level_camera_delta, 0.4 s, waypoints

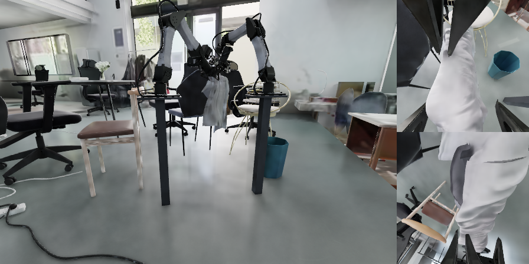R 140 -52 1448, -39 92 -1, 70 28 -66, 8. L 103 -16 1378, 47 62 62, 75 8 -65, 88. Camera 745, 0 27 96, 100 0 0

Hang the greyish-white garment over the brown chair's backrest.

R500499500501502499492 L504501507500499499501
